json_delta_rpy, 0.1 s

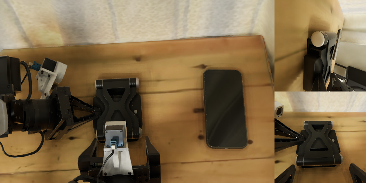R 273 39 35, 88 -5 -47, -3 -100 4, 95. L 341 88 30, 15 -87 -47, 11 -46 88, 0. Camera 55 23 807, 39 -2 -92, -6 -100 0

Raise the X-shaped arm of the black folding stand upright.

{"right": {"rotation": {"roll": 0.2, "pitch": 0.3, "yaw": 0.0}}, "left": {"position": {"x": -0.1, "y": -0.3, "z": -1.0}}}
